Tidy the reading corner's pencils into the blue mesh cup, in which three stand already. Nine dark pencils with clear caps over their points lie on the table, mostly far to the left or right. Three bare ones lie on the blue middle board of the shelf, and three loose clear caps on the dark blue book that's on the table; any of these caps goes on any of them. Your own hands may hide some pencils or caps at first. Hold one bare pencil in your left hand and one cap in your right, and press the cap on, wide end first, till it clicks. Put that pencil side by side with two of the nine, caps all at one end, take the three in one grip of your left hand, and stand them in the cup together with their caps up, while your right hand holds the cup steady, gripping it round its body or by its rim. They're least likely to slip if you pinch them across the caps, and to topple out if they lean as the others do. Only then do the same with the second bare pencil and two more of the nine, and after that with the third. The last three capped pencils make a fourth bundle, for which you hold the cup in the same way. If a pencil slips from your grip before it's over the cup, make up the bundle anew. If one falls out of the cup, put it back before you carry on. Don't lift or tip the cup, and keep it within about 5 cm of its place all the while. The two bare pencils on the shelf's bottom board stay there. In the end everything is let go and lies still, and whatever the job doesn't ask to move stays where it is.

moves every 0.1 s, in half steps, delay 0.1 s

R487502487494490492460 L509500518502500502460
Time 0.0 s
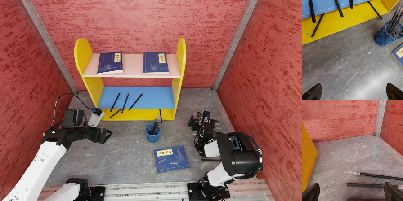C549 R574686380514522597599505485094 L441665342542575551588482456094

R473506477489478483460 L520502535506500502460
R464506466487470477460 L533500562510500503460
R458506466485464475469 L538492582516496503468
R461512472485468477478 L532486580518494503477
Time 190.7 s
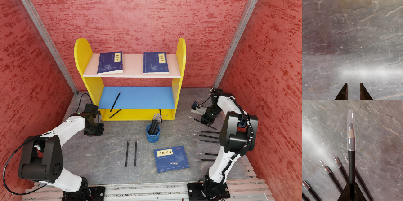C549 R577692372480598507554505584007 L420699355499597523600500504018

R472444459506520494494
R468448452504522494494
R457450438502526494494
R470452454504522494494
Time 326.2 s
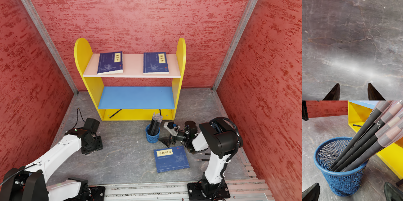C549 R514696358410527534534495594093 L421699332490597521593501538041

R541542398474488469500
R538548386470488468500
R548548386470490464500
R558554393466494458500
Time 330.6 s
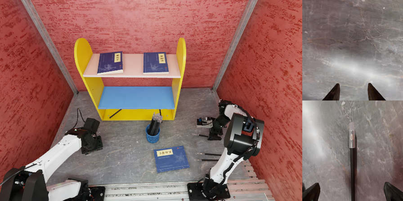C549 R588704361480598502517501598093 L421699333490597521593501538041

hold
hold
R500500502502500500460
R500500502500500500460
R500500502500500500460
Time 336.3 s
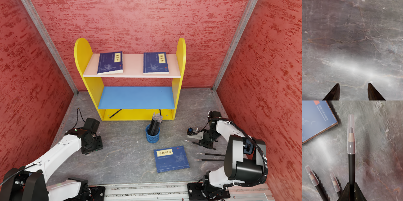C549 R571705342480598505531501595007 L421699333490597521593501538041

R426476468514528505494
R428476468514530505494
R430478468512530505494
R432478466512532505494
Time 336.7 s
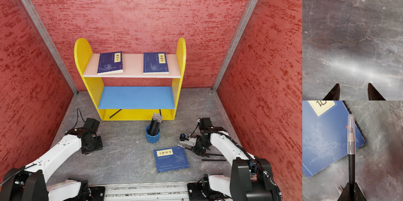C549 R559704333480598509537499593007 L421699333490597521593501538041

R427480470512534505494
R425480474514536505494
R423480478514538507494
R421478488516542509494
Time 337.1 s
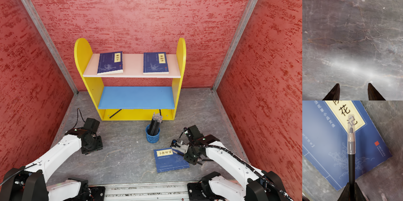C549 R547704324482598512543497590007 L421699333490597521593501538041

R414476496516544509494
R410476501515544511494
R401472511513546513494
R391464522515546517494
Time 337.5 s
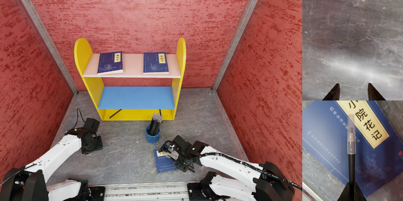C549 R535706316488598515552494585007 L421699333490597521593501538041

R378458528515546521494
R374456530513544523494
R374458532511542523494
R374460530509538520494
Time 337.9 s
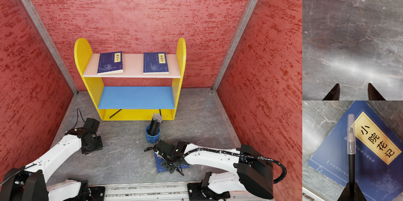C549 R522706315492598517565492576007 L421699333490597521593501538041

R374462532509536520494
R376462532507534518494
R378464534507532518494
R382464532505530516494
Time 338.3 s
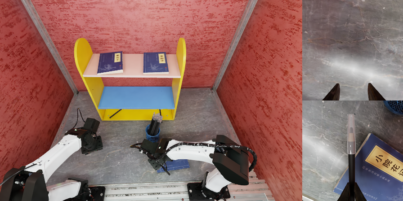C549 R506706319494598518575493565007 L421699333490597521593501538041

R386464528505530514494
R391464524503528512494
R399468523503528512494
R411468519503526510494
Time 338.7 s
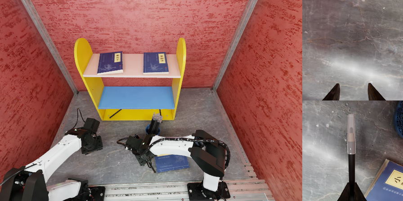C549 R490706323494598518583495555007 L421699333490597521593501538041

R425470516504524508494
R435470513504520508494
R445468509504516508494
R460468508504512508494
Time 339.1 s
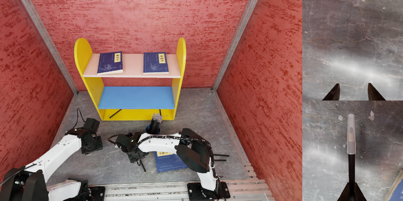C549 R481707325495598517588496547007 L421699333490597521593501538041

R466474506504510508494
R470478504506510508494
R468482504505510510494
R466484504505508510494
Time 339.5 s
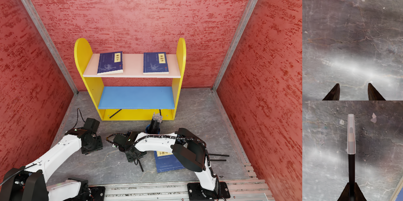C549 R479708325497599517590495543007 L421699333490597521593501538041

R462482506505508512494
R458482508505508512494
R458476508505508514494
R460470506507506514494
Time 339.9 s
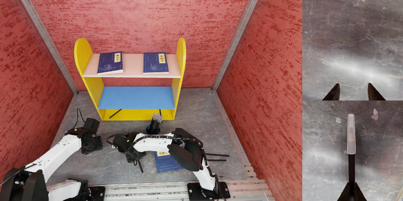C549 R479711325500599516591494540007 L421699333490597521593501538041

R464466506507504514494
R464466506507502514494
R464466506507502514494
R464466506507502514494
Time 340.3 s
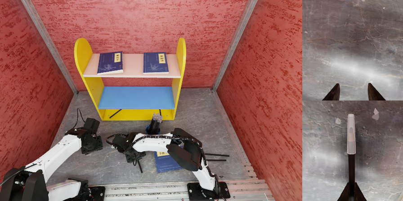C549 R478711325500599516592494539007 L421699333490597521593501538041

R468470506507502514494
R480478505505500510494
R490484505504500506494
R494484504
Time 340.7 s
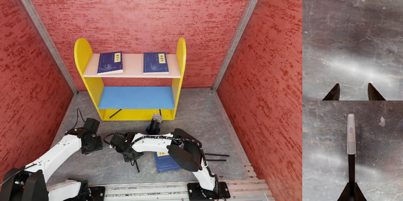C549 R475709325495598518592498538007 L421699333490597521593501538041

R496486504
R496488502
R498488502
R498492502
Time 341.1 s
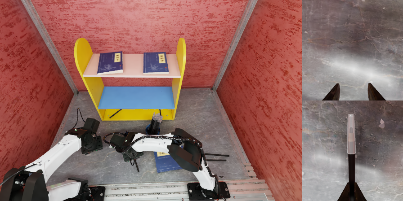C549 R474708326495598518592498538007 L421699333490597521593501538041

R500496500
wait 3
R502512500
R502522500
R502528500
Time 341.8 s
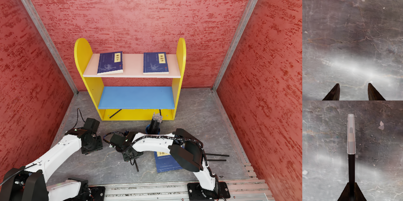C549 R474707326493598519592499538007 L421699333490597521593501538041

R506534498
R510540497
R512544497498500494494
R514546495498500492494
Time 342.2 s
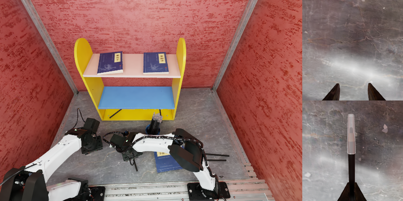C549 R472708327490598520592501538007 L421699333490597521593501538041

R514548495496500492494
R514546495496500492494
R516544495497500490494
R516542495497500490494
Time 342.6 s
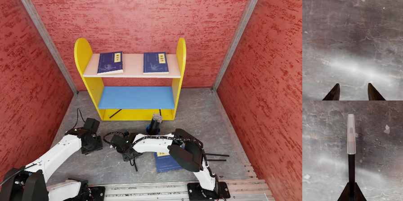C549 R472709327489597521592502538007 L421699333490597521593501538041

R516542493497500490494
R518542493497500490494
R518542493497500488494
R516536495497500490494
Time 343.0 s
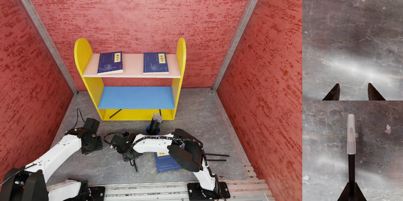C549 R472710327490597520592502538007 L421699333490597521593501538041

R510522497496500492494
R506508498
hold
hold
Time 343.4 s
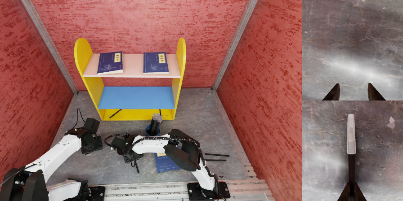C549 R474714326493598519592499538007 L421699333490597521593501538041

hold
R502498498500500500514
R502498498500500500513
R502498498500500500510
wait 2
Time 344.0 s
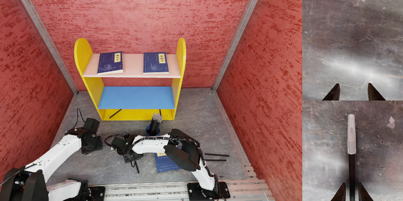C549 R474714326493598519592499538019 L421699333490597521593501538041

hold
R502488498
R500478498
R500466500
R496454502502498502500
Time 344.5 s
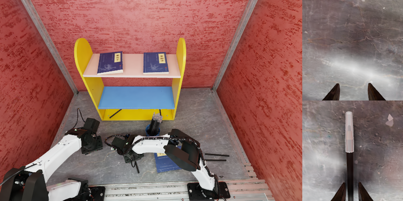C549 R475714326495598518592497538019 L421699333490597521593501538041

R506430502504486506500
R518410505506476508500
R546414504505470510500
R570438502506466506500
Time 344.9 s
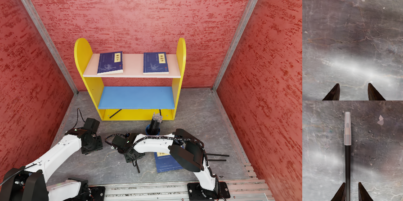C549 R477707325494598519590497544019 L421699333490597521593501538041

R588466503504466502500
R554480507504474504500
R544480506504474508500
R544476506505472512500
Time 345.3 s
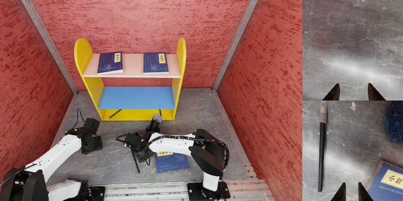C549 R492703325494598519583494555019 L421699333490597521593501538041

R564476503503468512500
R544474506503474512500
R540476506503472514500
R546482504503470512500
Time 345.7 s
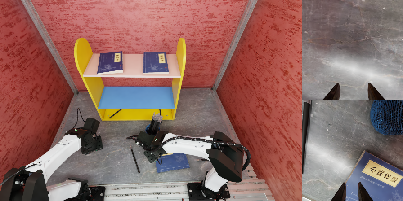C549 R503700325491598520577494564019 L421699333490597521593501538041

R566486501503468510500
R544482502503472510500
R542484502503470510500
R550490501503468510500
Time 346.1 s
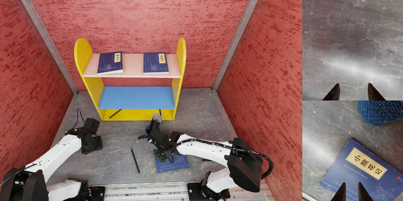C549 R514699325488597520571494570019 L421699333490597521593501538041

R570494500504466508500
R548490498504472508500
R544492496502468508500
R554498495498464504500
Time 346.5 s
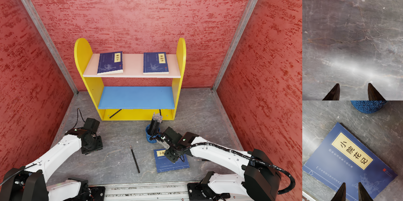C549 R526698326484596521562494578019 L421699333490597521593501538041

R567504491496464504500
R569502490496460502500
R569504486494454502500
R563504485492456502500
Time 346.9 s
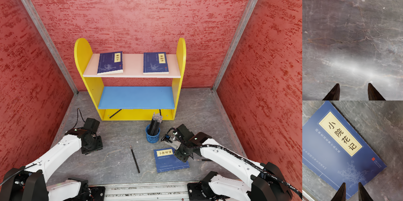C549 R538698326482597518553494584019 L421699333490597521593501538041

R565508483492454504500
R563510481494450504500
R559510479494452506500
R559510479494450506500
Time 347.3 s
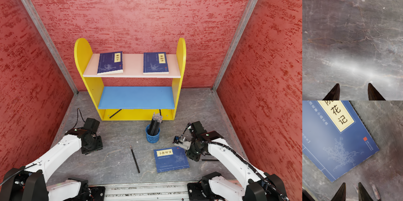C549 R552700326483598513542496591019 L421699333490597521593501538041

R561510483496450506500
R555512483496452506500
R551512485496452508500
R545508486496454508500
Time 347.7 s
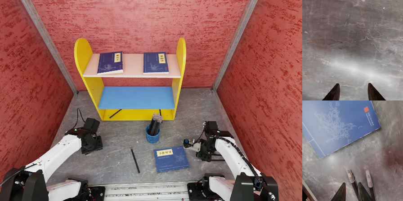C549 R564701325483598508530498595019 L421699333490597521593501538041

R541506490498460508500
R530500496502464508500
R520494501504472508500
R516492503504476506500
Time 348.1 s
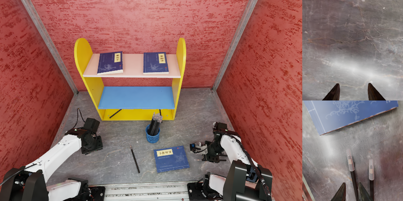C549 R573704323482598501514501599019 L421699333490597521593501538041

R512492503502480506500
R512492503500484506500
R512494501500486506500
R512494499500488506500
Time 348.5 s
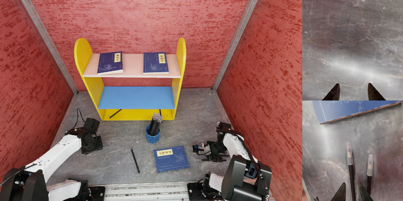C549 R576705324481598501506500600019 L421699333490597521593501538041

R512494499500490504500
R514494499498490504500
R508494500498492504500
R504494498498494504500
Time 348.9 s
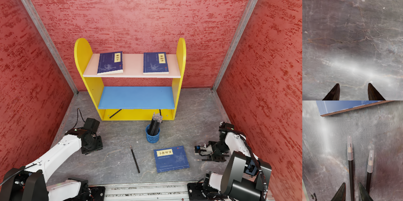C549 R578705324481598500503500600019 L421699333490597521593501538041

R498492498500496504500
R498492498
R498492498
R498492498
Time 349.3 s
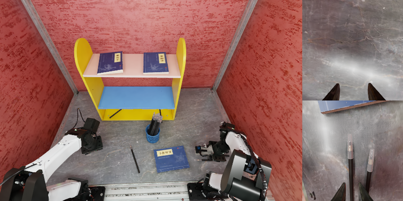C549 R579705324481598499501501600019 L421699333490597521593501538041

R498492498
R496494500
R496496498
R496498500
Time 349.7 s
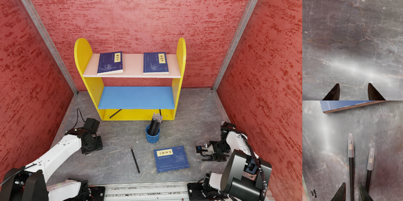C549 R579704323481598499500501600019 L421699333490597521593501538041

R496498502
R496500502
R496500502
hold
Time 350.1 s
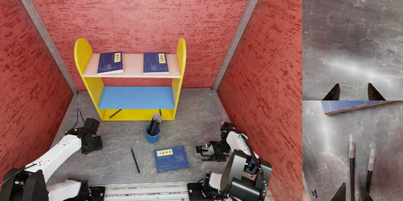C549 R579704323480598499500501600019 L421699333490597521593501538041

hold
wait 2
R502518500500498500500
R502532500
R502540500
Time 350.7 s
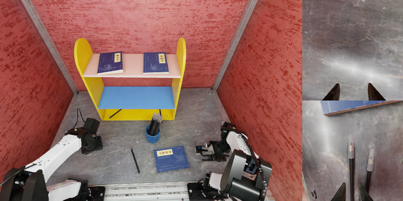C549 R579704324479598499500501600019 L421699333490597521593501538041

R502544498
R502538502
R504534502
R504528502502496498500
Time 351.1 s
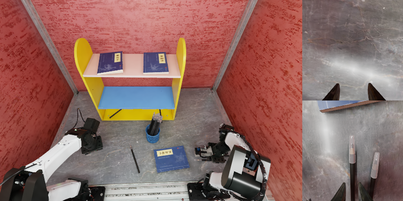C549 R579709323479598498500502600019 L421699333490597521593501538041

R502526502
R502526500
R502528498
R500528496
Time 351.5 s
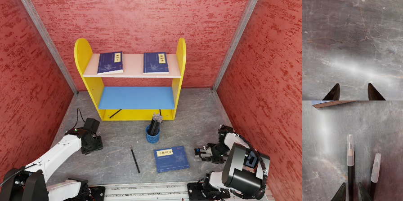C549 R579712324479598499499501600019 L421699333490597521593501538041

R500522498
R500516498
R502512498
R500510496
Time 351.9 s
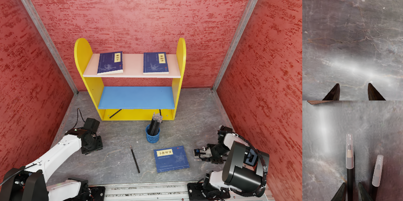C549 R579714324479598499499500600019 L421699333490597521593501538041

R500510494
R498508494
R500506496
R500506496
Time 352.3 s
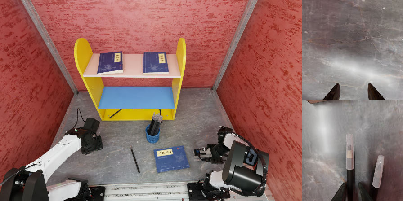C549 R579714324479598499498500600019 L421699333490597521593501538041

R500506496
R500506496
R500506496
R500506496
R500506496
R500506496
R500506496
R500506496
R500506496498500500481
R500506496498500500481
R500506496498500500494
R500506496498500500494
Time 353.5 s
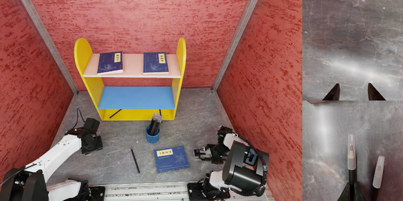C549 R579714324479598499498500600007 L421699333490597521593501538041

R500506496498500500494
R500484496
R500462496
R488424495498512500494
R476388497500524498494
R446376493500534498494
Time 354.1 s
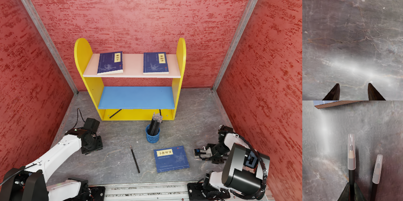C549 R579710324480598500500500600007 L421699333490597521593501538041

R415382478494542504494
R394396466488548507494
R390400466488556507494
R399414475490558507494
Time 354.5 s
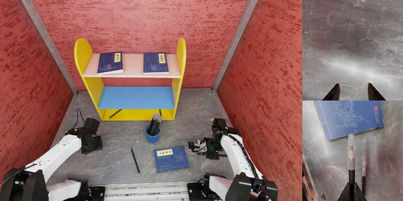C549 R566693324482598506509496600007 L421699333490597521593501538041

R413428481492560506494
R425440488492560504494
R424452496496556500494
R424458506500554498494
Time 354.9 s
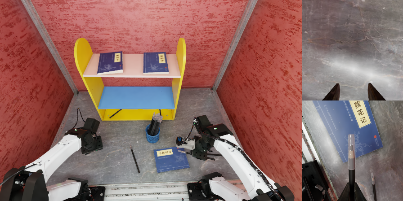C549 R551685320480598504523501597007 L421699333490597521593501538041

R421466514504552500494
R417472524508552500494
R410478531512552503494
R404480535514550505494
